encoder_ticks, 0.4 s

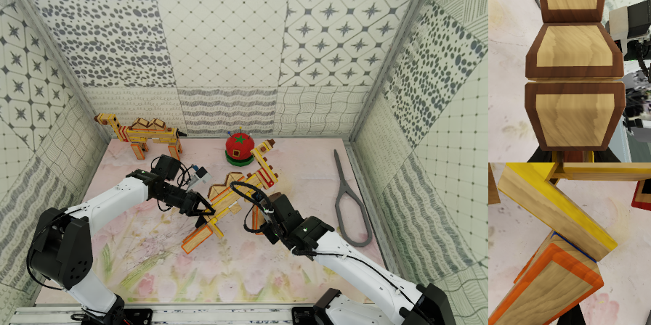R joints 40 62 46 -36 15 -7, 257 -153 143, 60 18 -78, 57 -78 26, 0. L joints -22 97 71 -43 66 14, 269 33 175, -22 -90 -38, -63 -17 76, 31. Camera -107 -68 869, 63 0 -77, -1 -100 0
2499,2752,2572,1641,2213,1968,0,1797,3156,2850,1562,2794,2207,31

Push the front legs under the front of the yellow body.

2654,2788,2573,1644,2324,2125,0,1797,3156,2850,1562,2794,2207,0
